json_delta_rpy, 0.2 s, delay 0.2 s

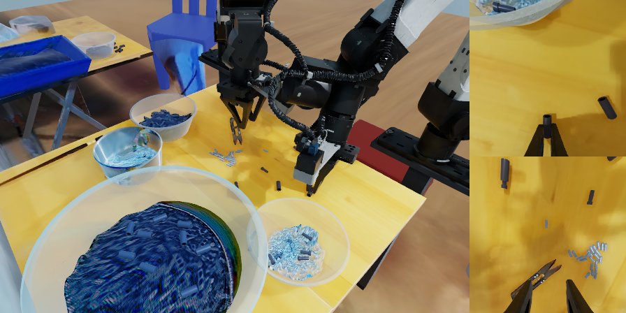R 226 12 64, 0 13 -99, 98 18 2, 34. L 235 199 14, 37 10 -93, 26 -96 0, 8. Camera 604 390 413, -51 -57 -65, -74 67 1

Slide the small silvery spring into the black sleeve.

{"right": {"position": {"x": 0.4, "y": 1.4, "z": -0.1}, "rotation": {"roll": 0.4, "pitch": -0.2, "yaw": 0.1}}, "left": {"position": {"x": 0.3, "y": -1.0, "z": 6.1}, "rotation": {"roll": -1.8, "pitch": -1.4, "yaw": -3.0}, "grip": 0.00}}
